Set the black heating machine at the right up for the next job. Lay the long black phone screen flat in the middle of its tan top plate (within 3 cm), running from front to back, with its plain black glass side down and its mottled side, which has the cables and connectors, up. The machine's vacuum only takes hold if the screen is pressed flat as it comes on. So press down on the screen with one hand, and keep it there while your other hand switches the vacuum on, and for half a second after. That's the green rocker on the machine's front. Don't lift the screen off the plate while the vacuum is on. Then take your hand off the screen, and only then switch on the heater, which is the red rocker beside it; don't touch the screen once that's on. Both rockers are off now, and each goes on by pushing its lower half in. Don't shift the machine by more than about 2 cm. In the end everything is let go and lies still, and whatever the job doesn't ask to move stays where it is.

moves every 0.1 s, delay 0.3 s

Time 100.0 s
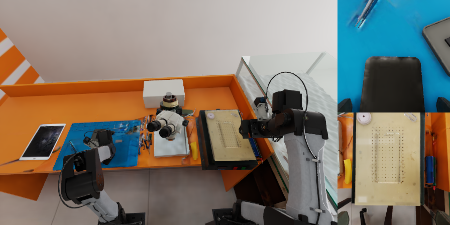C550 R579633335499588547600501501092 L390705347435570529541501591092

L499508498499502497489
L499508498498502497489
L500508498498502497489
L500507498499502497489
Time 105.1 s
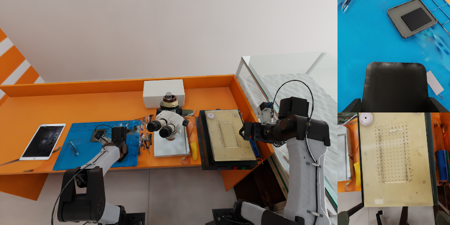C550 R580637334488586550598518492092 L414692346443572539550492586072

R496497498506505513500 L539506483502503494500
R495495498505504510500 L528506486502501495500
R495495499505504510500 L527507485501501495500
R496496499506505511500 L531508483501501495500
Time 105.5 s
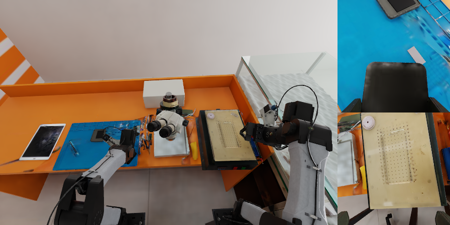C550 R580638333483583553595527488092 L427691344449573545554486583072

R497497498506505513500 L537506482502503494500
R496495498505504511500 L526507485501501495500
R495494499505504511500 L525506484501500495500
R495495499506504511500 L529506483501501495500
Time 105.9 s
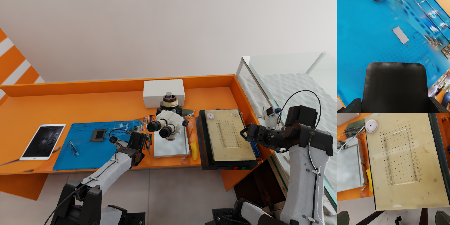C550 R580640332479580556592536484092 L439689342456574551557479579072

R496496498506505512500 L536503484502503493500
R496495499505504510500 L525503487502501495500
R496495499505504510500 L525502488502501494500
R496495499506504511500 L530500488502502494500
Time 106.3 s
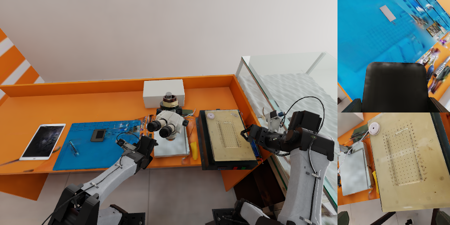C550 R580640331474576559587545480092 L451688338464575556560473575072

R497496498506505512500 L536497487503503493500
R496494499505504510500 L527497492503501494500
R496494499505504511500 L527494493504501493500
R496495499506504511500 L531494492503502492500
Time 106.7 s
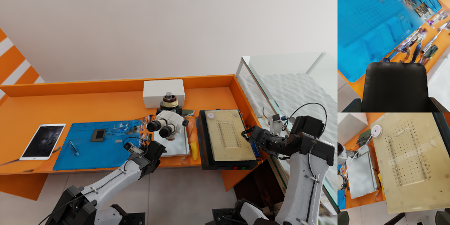C550 R580642331471572562582553477092 L462687334472575559562467571072

R497496499506505512500 L538492490504503491500
R496494499505503510500 L528494493503501493500
R496494499505503511500 L527495492502501493500
R496495499506504511500 L530495492502502493500
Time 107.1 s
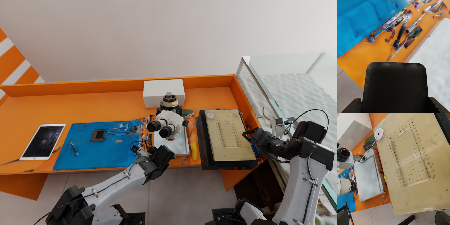C550 R580643330468568566575561475092 L474684331482575564562459566072

R496496498506505512500 L537494491503504492500
R496494499505504510500 L527498493501503495500
R496494499505504510500 L528499494501502495500
R497495499506504511500 L533498494502503494500
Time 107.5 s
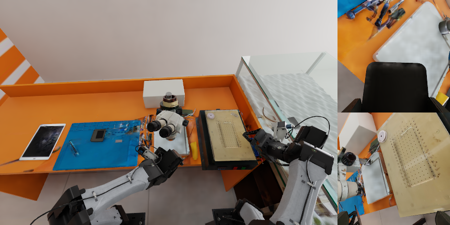C550 R580644329465563569568568473092 L485680327493573568561450561072

R497496498506505513500 L540496493502505492500
R497494499505503510500 L529499496502503494500
R496494499505503511500 L529499497501503494500
R497494499505504511500 L534498496501504494500
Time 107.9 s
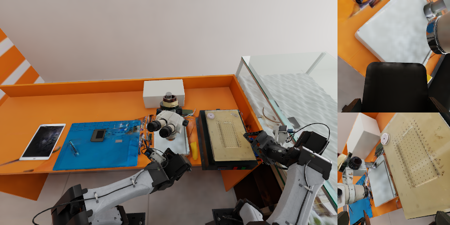C550 R580645329463558573561574472092 L496677324504572570559442556072

R497496498505505512500 L541495495502506492500
R496494498505503510500 L531499496501505494500
R496494498505503511500 L531500497500505495500
R497495499506504511500 L535499498500506494500
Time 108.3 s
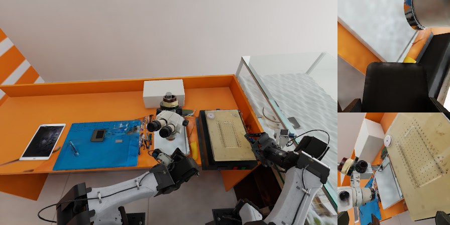C550 R580646328462552576552580471092 L507673322515568572556434551072

R497496498505504512500 L543496497501507491500
R496495498504503511500 L533500497500506494500
R497494498504503511500 L534502498499507495500
R497495498505504511500 L538501501499508494500
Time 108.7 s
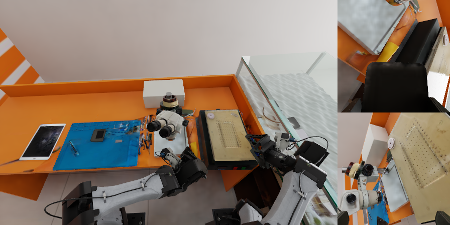C550 R580647328461546580544585472092 L518668321526563573551427545072

R497496498505505512500 L545498501500510492500
R496495498504503511500 L535502499499509495500
R496496498504503512500 L535503502499510495500
R497496499505504512500 L539502506500511494500
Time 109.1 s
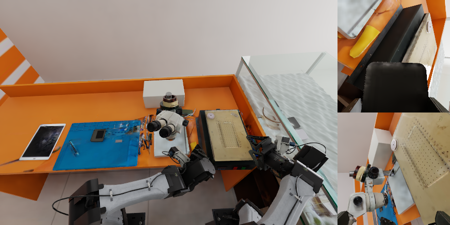C550 R580647327462540583535590473092 L530663321537557574544420540072

R496497498504504513500 L545500509501512493500
R495496497502503512500 L534506506500511496500
R495497498502503513500 L532507510499511496500
R496497500504504513500 L534505517500511494500
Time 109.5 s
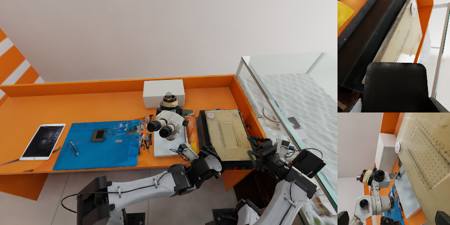C550 R580648327463534586526593475092 L541658322549550572536414535072

R495497499503505515500 L539503523501512492500
R494498498501503514500 L529509516500510496500
R494498499500503515500 L527512518499511496500
R493496501501503514500 L530508523500512493500
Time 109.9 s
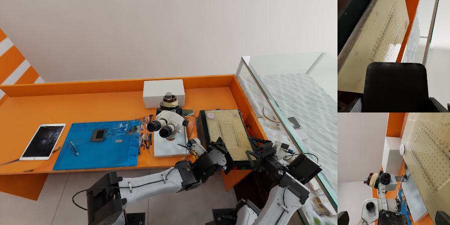C550 R580649328465527590518596478092 L552654326560541569528409530072

R493498501501503515500 L533506530501513491500
R494499500499502513500 L532511532501514492500
R496500500497501510500 L529515529500514492500
R497499500498500506500 L525516525500514493500
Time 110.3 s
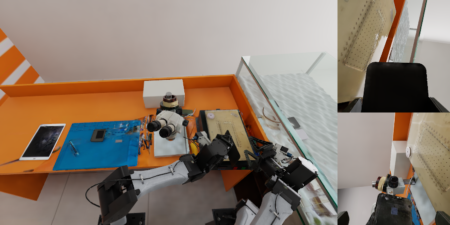C550 R579648328467519592508598482092 L561651333569532565519405526072

R498498500 L522516520500513495500
R498498500 L516515511499510498500
R498498500 L513515509499509498500
R499498500 L512514510500508498500
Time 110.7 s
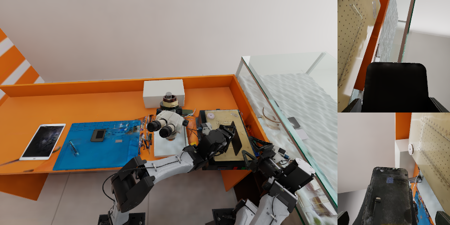C550 R578648328467518593498598481092 L569650344577521560509403523072

L511515513500508498500
L508519513499507499500
L508518511499506499500
L508517510499506499500
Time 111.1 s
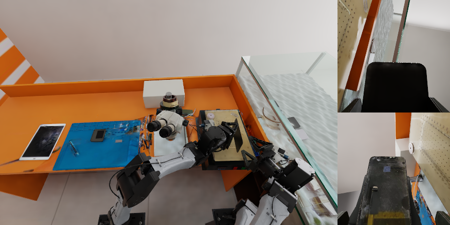C550 R578648328466518592497598480092 L572649347581517556505402521072

L508516510499506498500
L507516511499506498500
L506518509498505500500
L505519506498504501500
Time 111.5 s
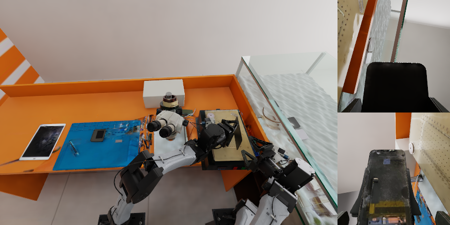C550 R578648328466517592497598480092 L574649350583514554503402520072

L504517503498504501500
L504517503498504501500
L503517503498504501500
L503517503498503501500
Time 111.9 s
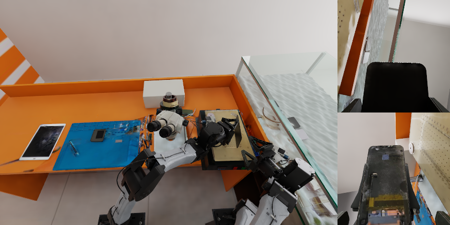C550 R578648328466517592497598480092 L575649351584512552501402520072

L502516503498502502500
L501510501
L501503500
hold
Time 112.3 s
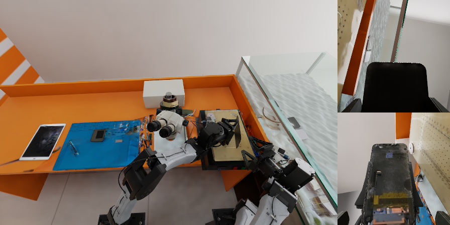C550 R578648328466517592497598481092 L575652352585513550502402521072

hold
hold
hold
R495502507
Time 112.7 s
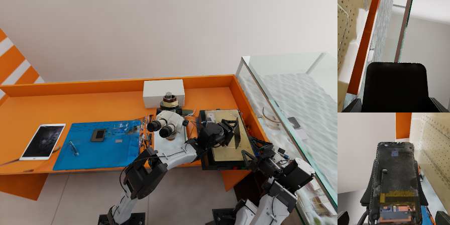C550 R578648328466517592498598481092 L576654352586514549503402522072

R491504513
R493510512496501503500
R497515512493504506500
R499514513494505505500
R499514513494504505500
R501515511494505505500
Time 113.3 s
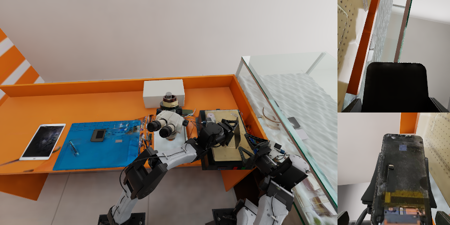C550 R574646331462515591503599485092 L576653352586514549503402522072

R502513509494505504500
R501512508495504504500
R501511508495504503500
R499512508495504503500
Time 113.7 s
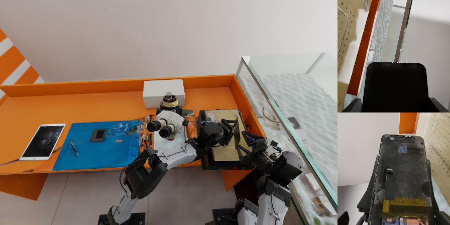C550 R572647334462516591502599484092 L575654352586514549503402522072

R500512508496504503500
R502511506496504503494
R504511504495504504494
R503510503495504503489
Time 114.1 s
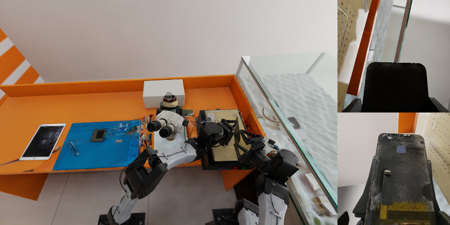C550 R571648336462516591502599483092 L575654352586514549503402522072

R503509502496503503489
R503508502496503503489 L500502499
R502508501497503503489 L500504499
R502506501498502502489 L500504499
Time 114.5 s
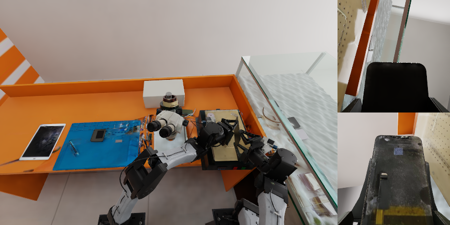C550 R571649337463517591501598483081 L575653352586513550503402521072

R502504501498502501489 L500503499
R501504500498501501494 L499502499
R501503500499501501494 L499502499
R501503500499501501494 L500502499
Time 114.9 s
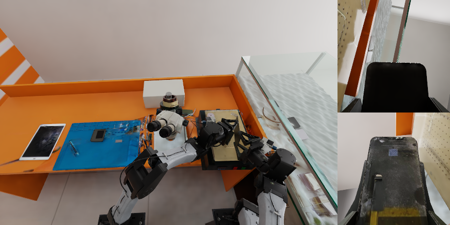C550 R571650337464518591500598481071 L575653353586513550503402521072

R501503500499501501504 L500502499
R501502500
R501502500
hold
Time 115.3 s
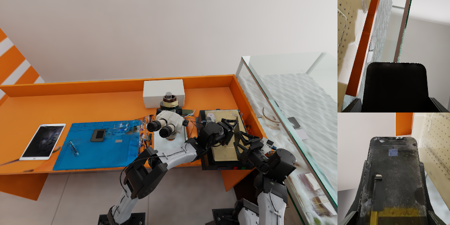C550 R571650337464518592499598481071 L575653353586514550503402522072

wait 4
L499499499500500499521
L499499499500500499521
R500498500 L499499499500500500513
R498495500502498498500
